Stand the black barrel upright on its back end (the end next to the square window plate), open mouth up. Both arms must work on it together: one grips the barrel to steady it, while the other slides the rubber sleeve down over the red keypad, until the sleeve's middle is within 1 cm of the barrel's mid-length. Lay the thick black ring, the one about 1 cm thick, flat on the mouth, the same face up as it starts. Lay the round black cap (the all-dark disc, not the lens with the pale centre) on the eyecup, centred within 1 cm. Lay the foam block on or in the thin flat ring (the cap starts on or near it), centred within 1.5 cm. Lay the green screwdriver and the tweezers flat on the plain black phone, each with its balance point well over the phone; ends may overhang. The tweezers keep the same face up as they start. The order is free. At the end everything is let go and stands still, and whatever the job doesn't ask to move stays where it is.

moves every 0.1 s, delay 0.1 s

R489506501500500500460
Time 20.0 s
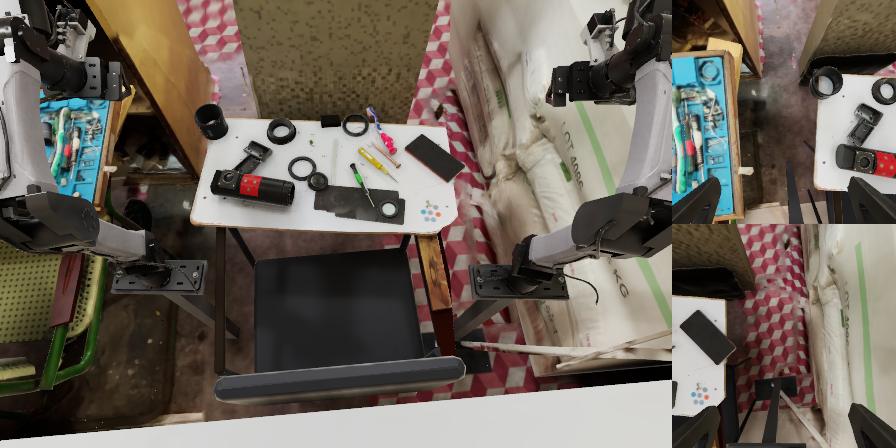C564 R606650393498589545600501502092 L381650396502587549600499498092

R479511502500500500460
R468516502500501500460
R466514502503504500476
R468510503505506499485
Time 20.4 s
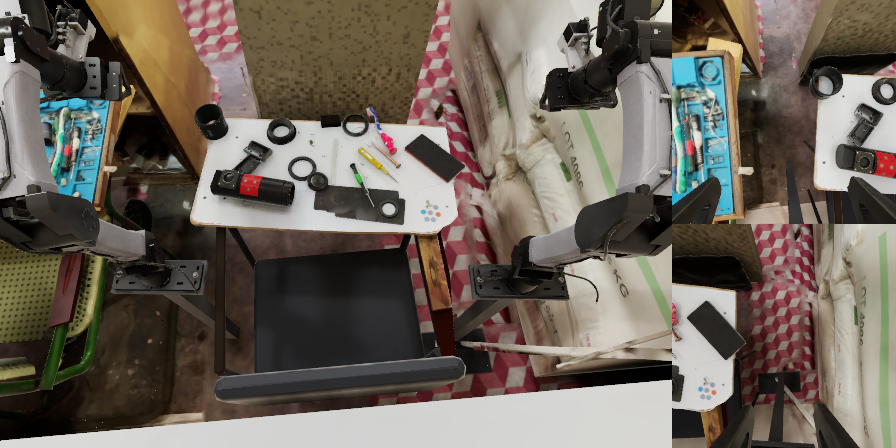C564 R597656394495591541600502507037 L381650396502587549600499498092

R469510504505507499500
R470510506505508499500
R469512507505509500500
R469513507505509500500
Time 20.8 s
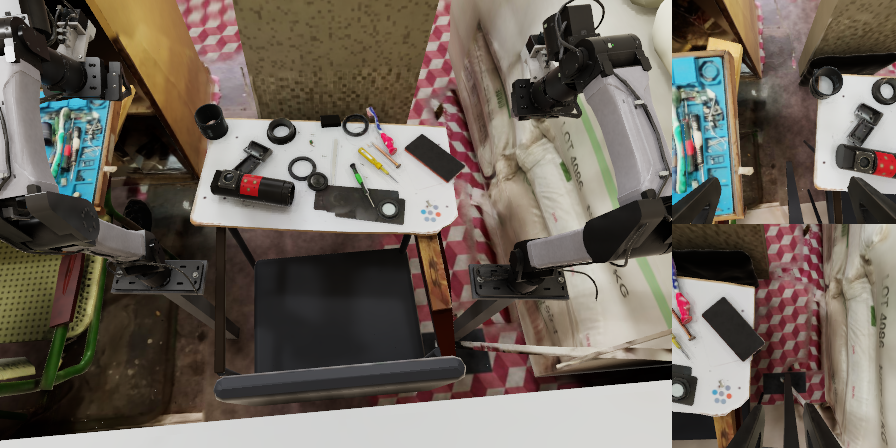C564 R584662394495591540600502508029 L381650396502587549600499498092

R468514508505509500500
R468516509505509500500
R467518511504508500500
R467520512503508499500
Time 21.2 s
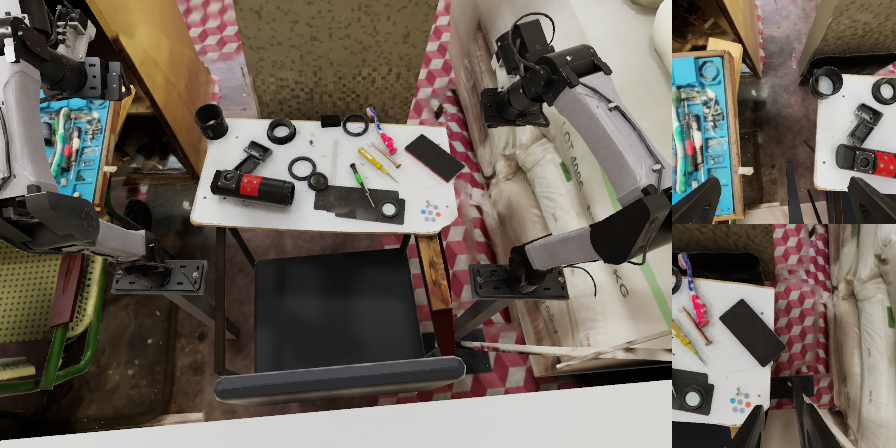C564 R572668394495591542600502507029 L381650396502587549600499498092

R466519512503508499500
R466519511503508499500
R466519510503508500500
R466520509503508500500
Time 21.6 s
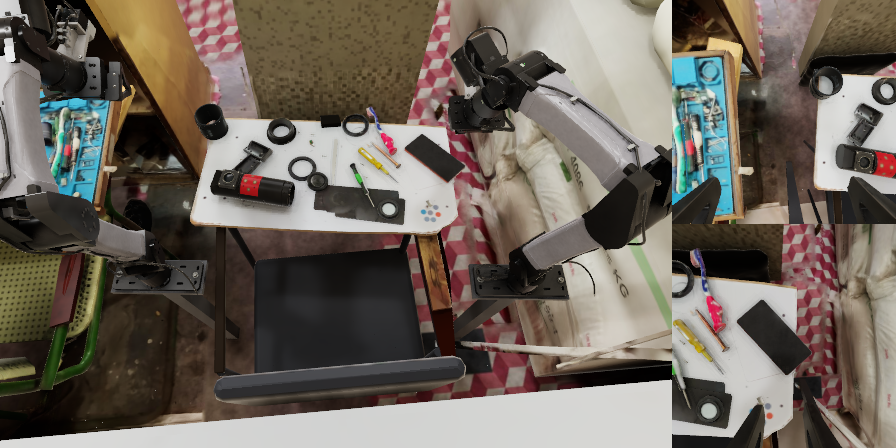C564 R559675396496591541600501505029 L381650396502587549600499498092

R465520509503507500500
R464520509503507499500
R464519510504506499500
R463516511505506500500
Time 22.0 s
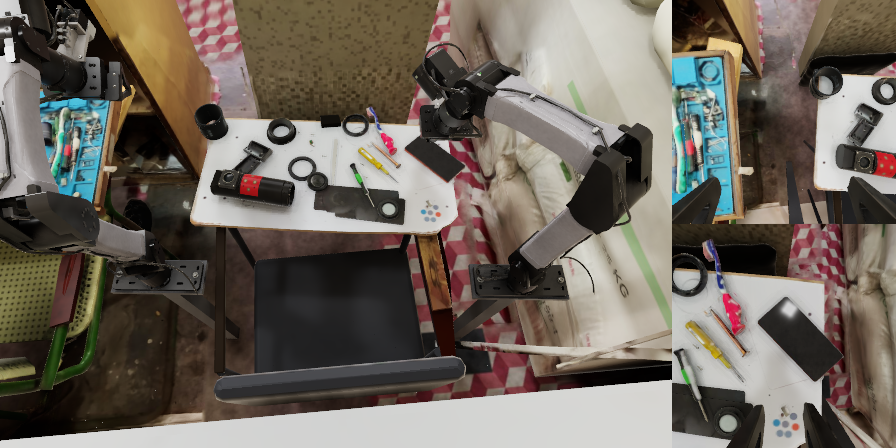C564 R546683397498592540600500504029 L381650396502587549600499498092

R462511513506506501500
R460508514506506502500
R459510514505506502500
R460512513505506501500
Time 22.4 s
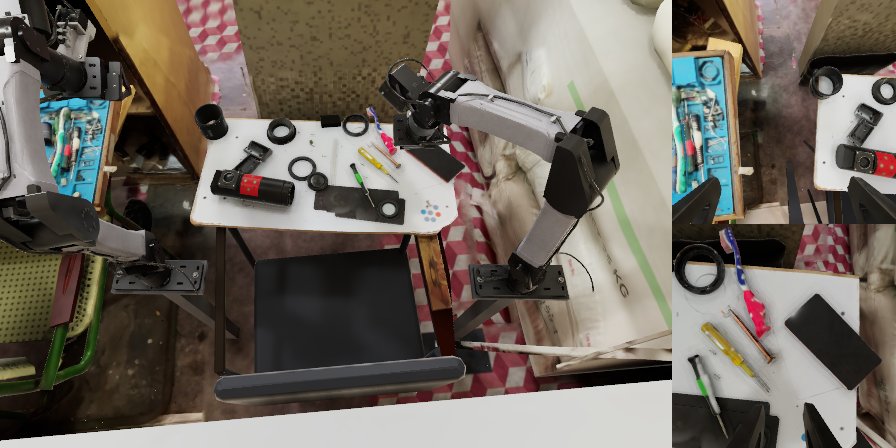C564 R534691398499592540600500502029 L381650396502587549600499498092

R460513512505505501500
R461513511505505501500
R460513511504505501500
R460513511504505500500
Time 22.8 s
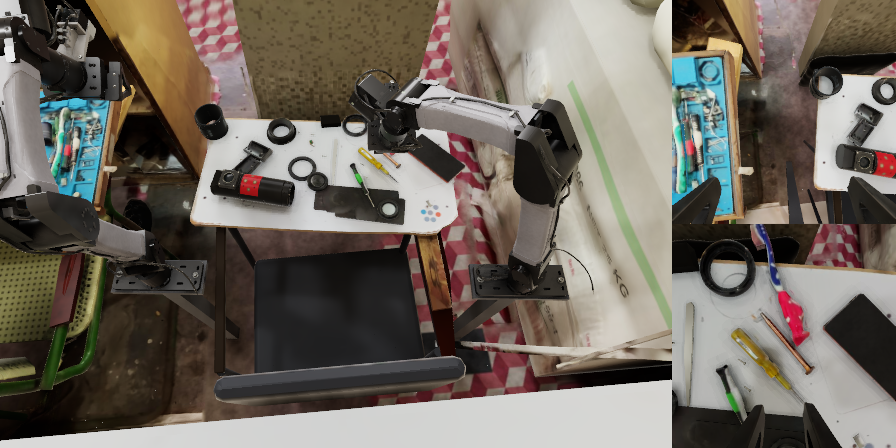C564 R521697400499592540600501501029 L381650396502587549600499498092

R460515510504505500500
R462516508504504499500
R464517507503504499500
R466517507503504498500
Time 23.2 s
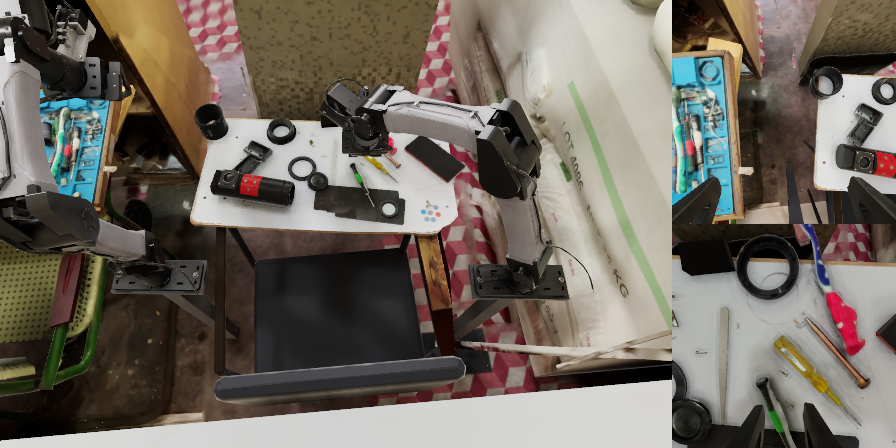C564 R507704402497591541600503500029 L381650396502587549600499498092

R472516506503504498500
R479515505502504497500
R486513503502504496500
R491510503501504495500
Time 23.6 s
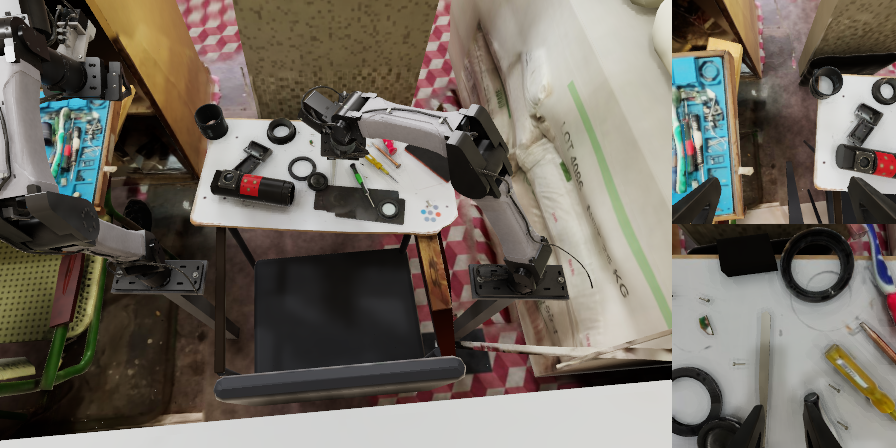C564 R495709405495591542600506499029 L381650396502587549600499498092

R496510501501503494500
R500510500501503494500
R503510499501503494500
R503509500501503494500
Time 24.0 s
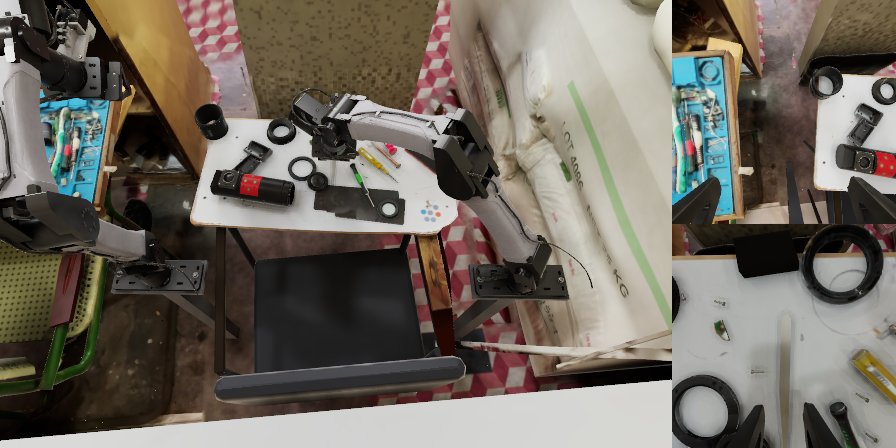C564 R490711405495590543600507498029 L381650396502587549600499498092

R502509500501502494500
R501509500501502494500
R503509499501502494500
R505507499501502494500
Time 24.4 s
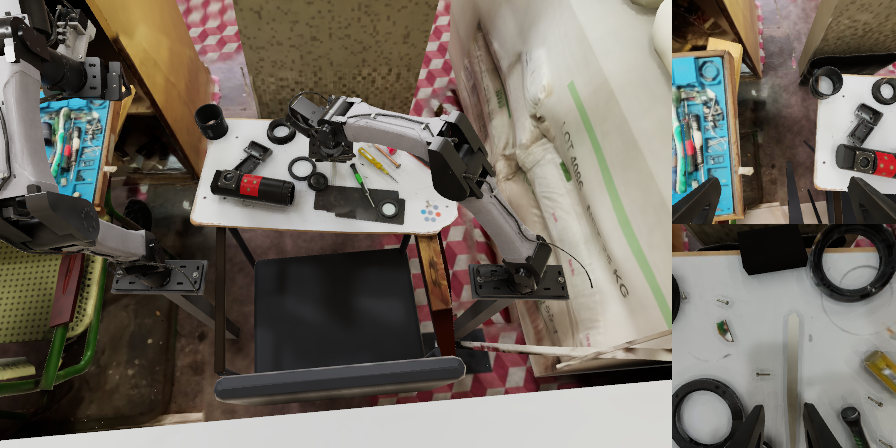C564 R488713406495590542600507497029 L381650396502587549600499498092

R507505499501502494500
R508503500501502494500
R508503500501502494500
R508504500501502494500
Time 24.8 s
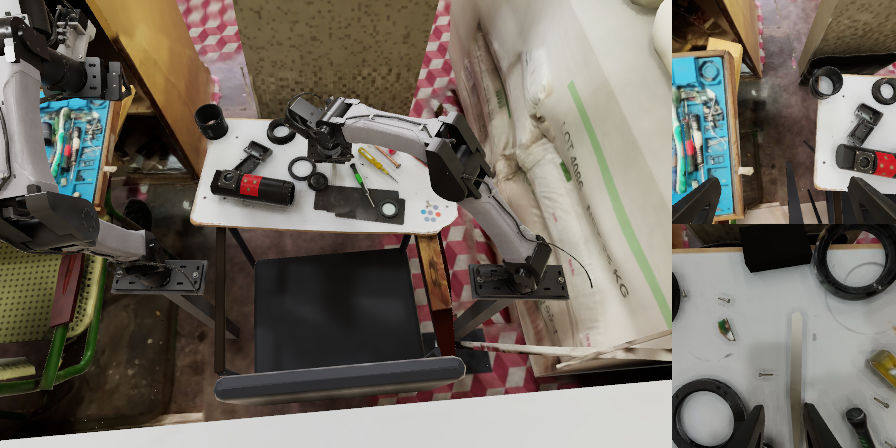C564 R488714406495590542600507497029 L381650396502587549600499498092

R508504500501502494500
R507504499501502494500
R506502499501501496500
R504500499
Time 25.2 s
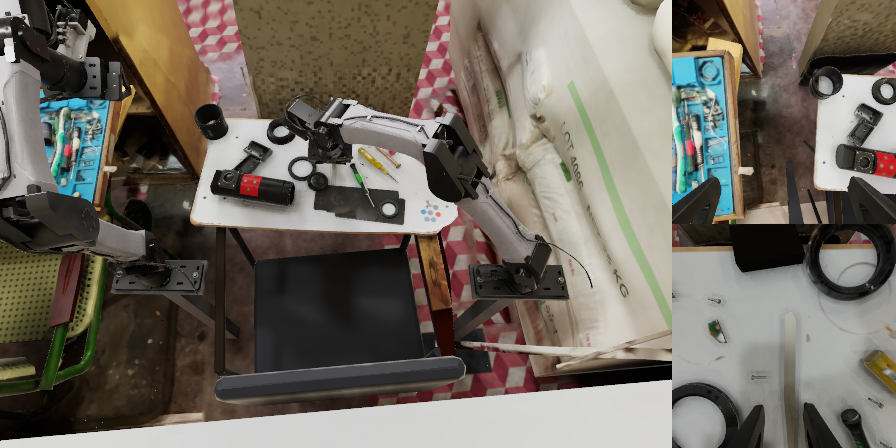C564 R489715406499590543600503496029 L381650396502587549600499498092

R502499500
hold
hold
hold
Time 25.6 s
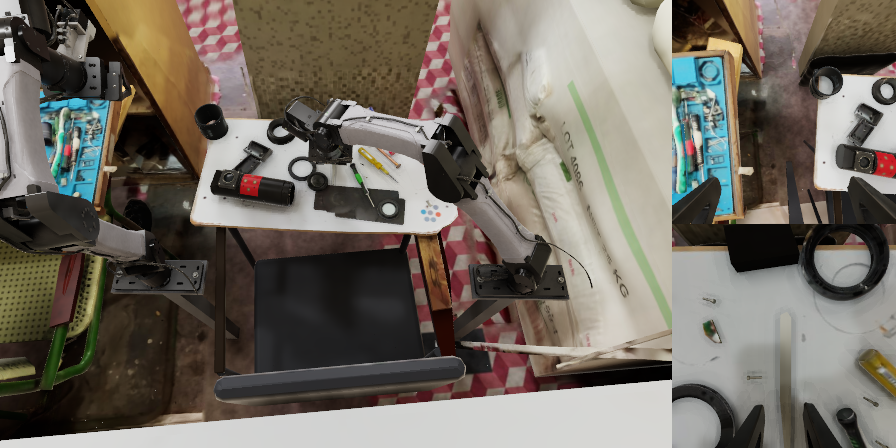C564 R490715406501590544600501496029 L381650396502587549600499498092

hold
R501505499
R501509497
R500512497
R497510498
R493504500501499504500
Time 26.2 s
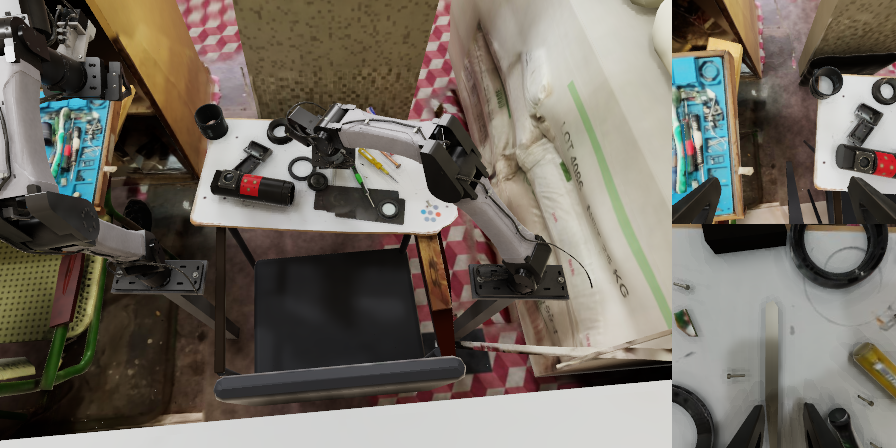C564 R492719404504591541600497496029 L381650396502587549600499498092

R492503502502499504500
R492504502501499504500
R493505502501499504500
R493506501501499504500
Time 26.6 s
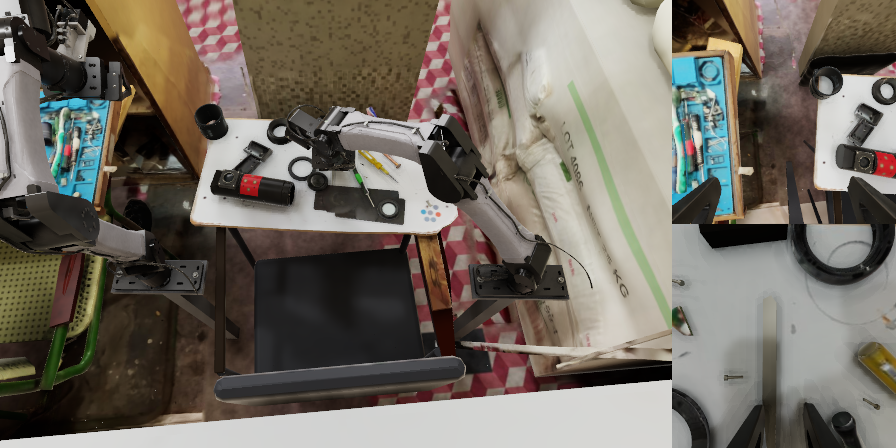C564 R492720404504591542600498496029 L381650396502587549600499498092

R494507500500499503500
R495508500500499503500
R493506501500499504500
R493507501500499504500
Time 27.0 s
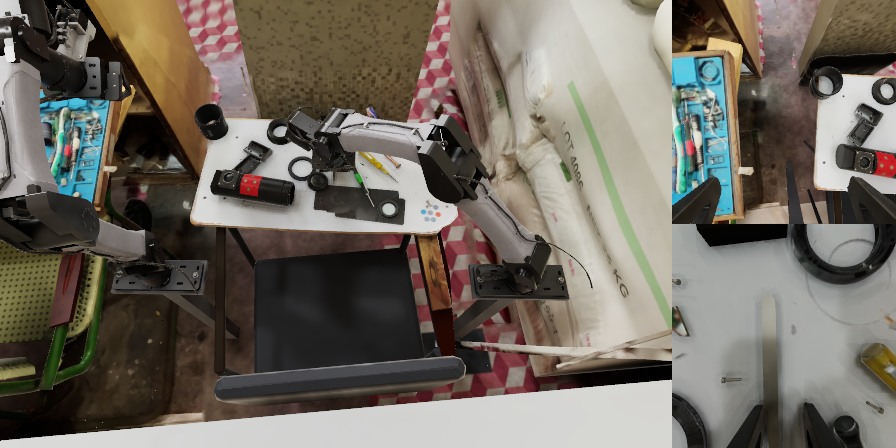C564 R492721404504590543600498496029 L381650396502587549600499498092

R494508500499499504500
R494509500499499504500
R494509500499499504500
R494509500499499503500
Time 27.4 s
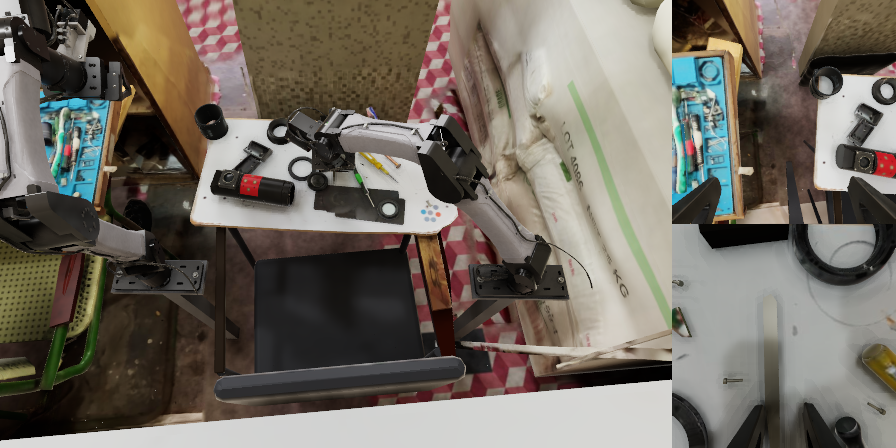C564 R492721404504590544600498496028 L381650396502587549600499498092

R494509500499499503500
R494509500498499503500
R494509500498499503500
R495509499498499503500
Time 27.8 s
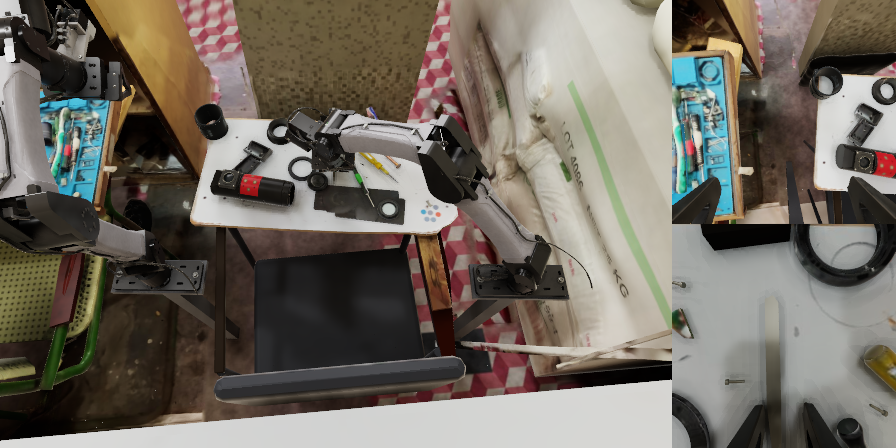C564 R491721404503590544600499496028 L381650396502587549600499498092

R496509498498499502500
R497509497
R497509497
R498509497
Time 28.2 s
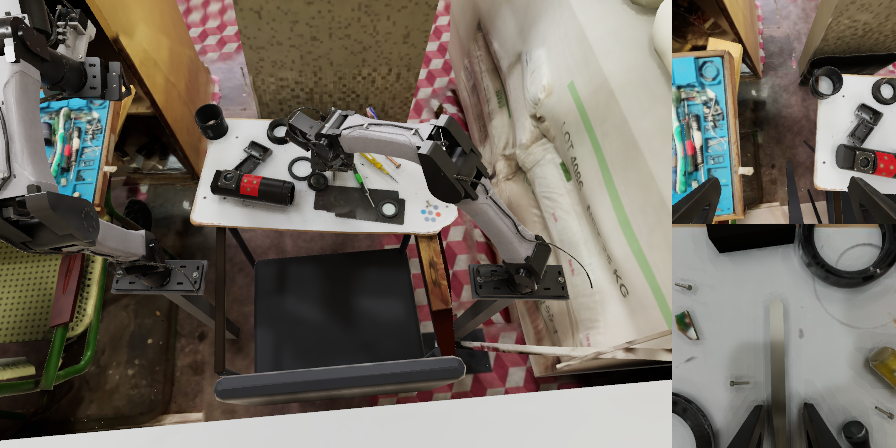C564 R491721405502589545600500496028 L381650396502587549600499498092

R498509498
R498504498497499501472
R498499497497499501472
R500499497498499500490
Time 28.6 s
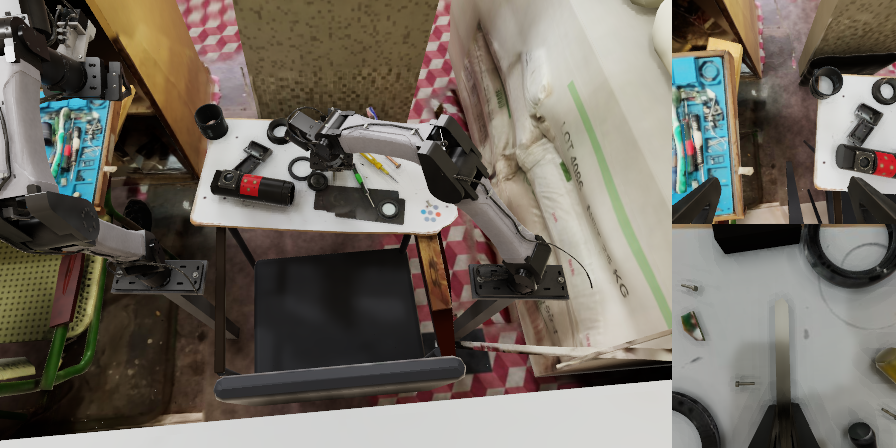C564 R490721405500589545600502496009 L381650396502587549600499498092

R500499497498499500492
R500499497498499500492
R500499498498499500492
R500486498
R500473498
R510458498498493500492
R519445500499488500492
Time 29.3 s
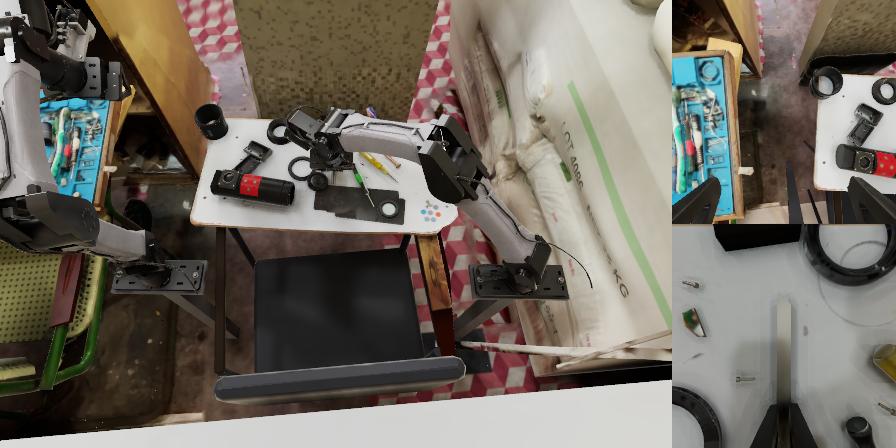C564 R490720404500590543600501497009 L381650396502587549600499498092

R534449499500483500492
R542452504502482502492
R543463508503481504492
R535472512504480506492
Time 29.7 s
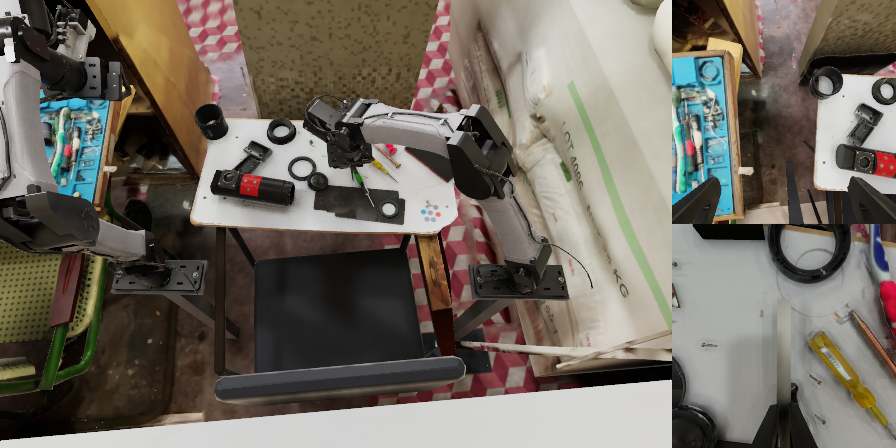C564 R505711401499593538599496512009 L381650396502587549600499498092

R530477512504479507492
R529477512505479508492
R515475512506483508492
R515474512507483509492
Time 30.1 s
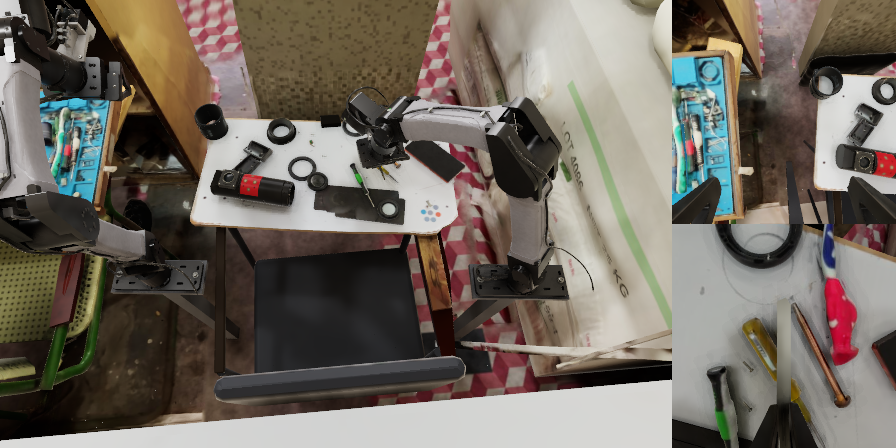C564 R518711400494594534596497526009 L381650396502587549600499498092

R517475511507482509492
R530478509506481507492
R520476512506485507492
R518476512507483508492
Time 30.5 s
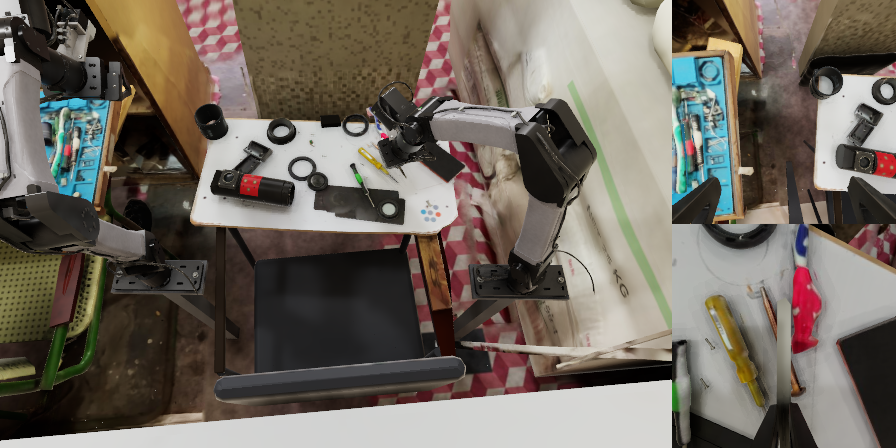C564 R529710400487594532592499539009 L381650396502587549600499498092

R520479510507481508492
R531481508506480507492
R520479510506484507492
R517479510507482507492
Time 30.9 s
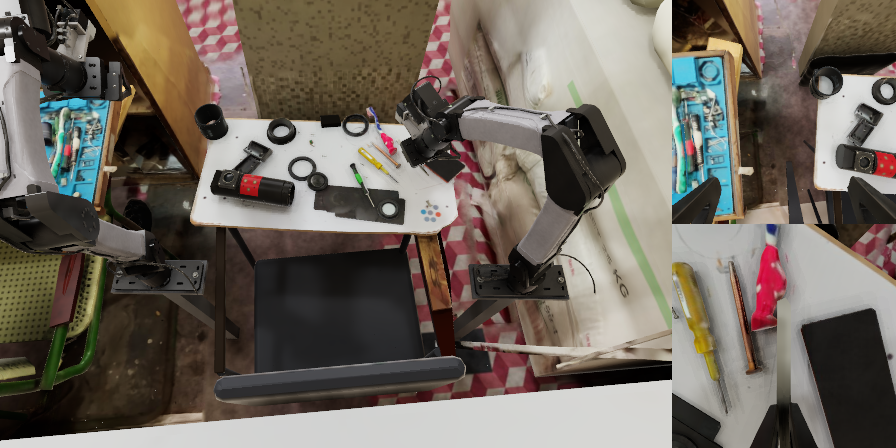C564 R542710401481594529586501551009 L381650396502587549600499498092

R515481508507481507492
R521484507506482506492
R518482508507484506492
R510482507507486506492
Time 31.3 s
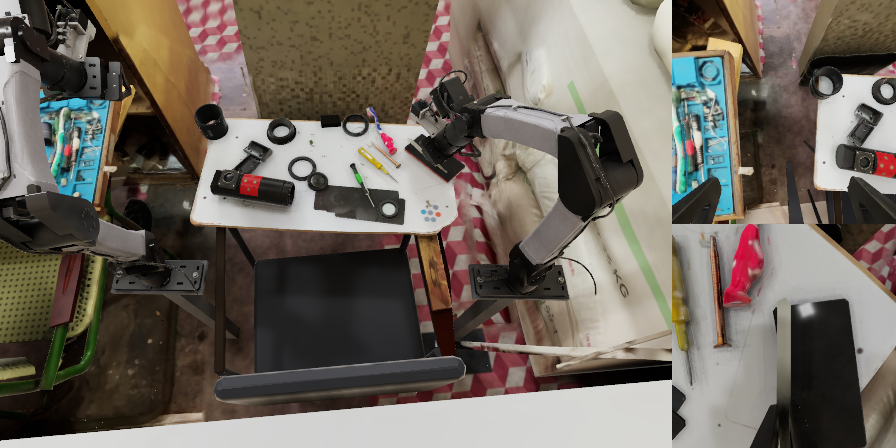C564 R549710401476593526579503561009 L381650396502587549600499498092

R503487505507488505492
R498491505506491505492
R496494505506493505492
R496493508507495505492
